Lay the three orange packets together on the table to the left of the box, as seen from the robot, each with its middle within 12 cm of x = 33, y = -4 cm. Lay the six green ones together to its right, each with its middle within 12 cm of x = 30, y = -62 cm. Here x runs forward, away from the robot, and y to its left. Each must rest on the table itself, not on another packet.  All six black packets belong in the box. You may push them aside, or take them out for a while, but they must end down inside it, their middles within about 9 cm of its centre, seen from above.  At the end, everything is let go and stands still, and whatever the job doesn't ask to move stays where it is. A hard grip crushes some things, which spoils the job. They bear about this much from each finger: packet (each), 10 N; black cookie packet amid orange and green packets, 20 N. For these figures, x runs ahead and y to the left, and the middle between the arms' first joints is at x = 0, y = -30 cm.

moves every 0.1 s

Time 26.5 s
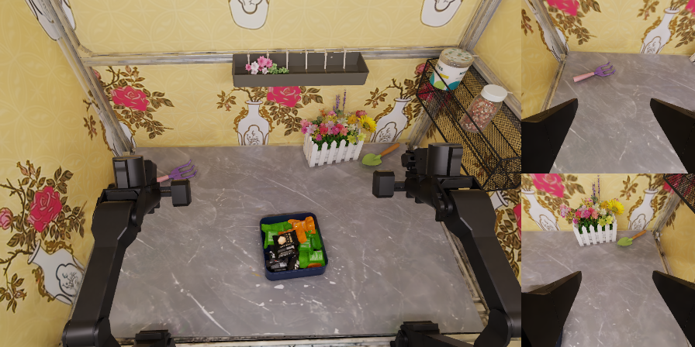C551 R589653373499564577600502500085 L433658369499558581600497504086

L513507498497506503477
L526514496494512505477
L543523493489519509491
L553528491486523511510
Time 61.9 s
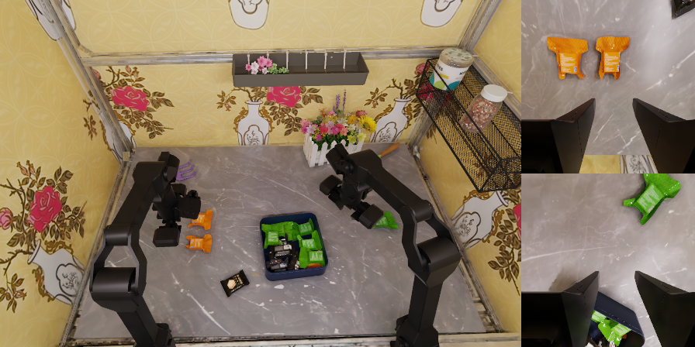C551 R564701371511599506566498425043 L438696360508600497504497400044

R433501489497470504500
R433501489497470504500
R434501489497470504500
R433501489498470504500
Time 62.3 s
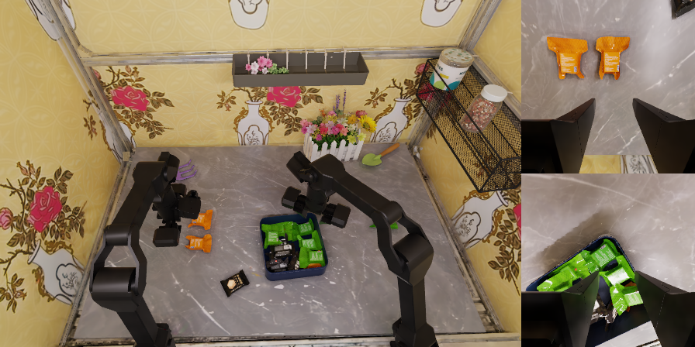C551 R537702368503600505591500458043 L438696360508600497504497400044

R434501489497470503500
R435500489497471503500
R448500491498477503500
R462501493498483503500
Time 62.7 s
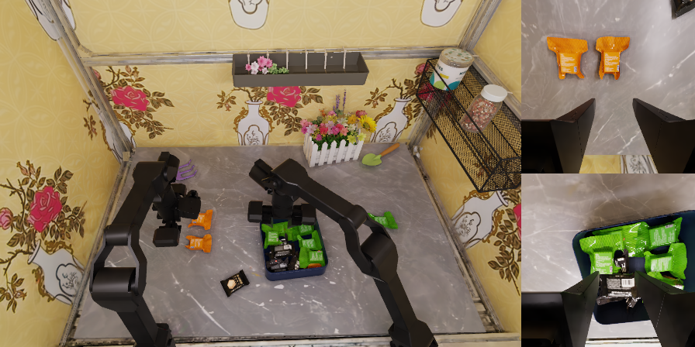C551 R513703364497600501600503493043 L438696360508600497504497400044

R481500498499491501500
R494499499
hold
hold
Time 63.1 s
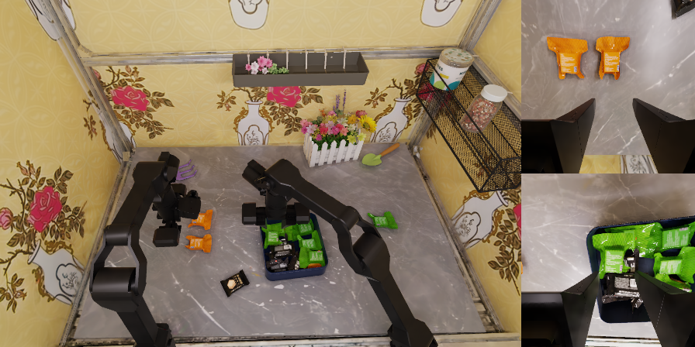C551 R510703363497600500600503499043 L438696360508600497504497400044

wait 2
R499511500498500500500
R498522500496500501500
R498529500496500500500
R498530500497500500500
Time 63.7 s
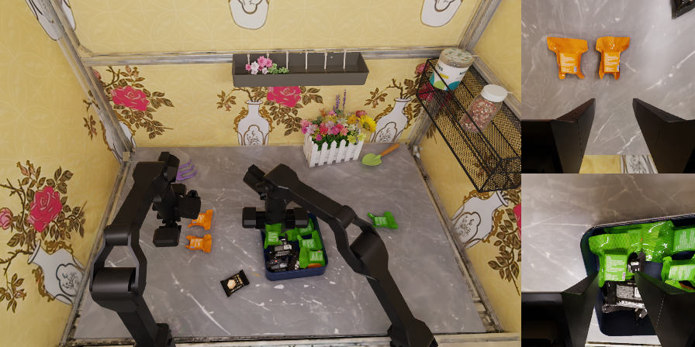C551 R509712363496600495600504498043 L438696360508600497504497400044

R499522500
R500516499
R500512499
R500511499
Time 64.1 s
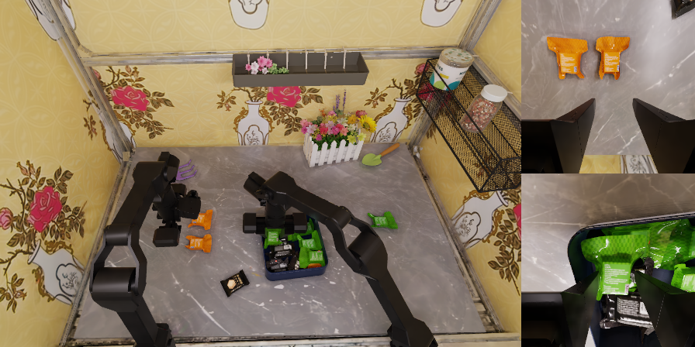C551 R510718363496600495600503498043 L438696360508600497504497400044

R499507499
R500502500
hold
hold
hold
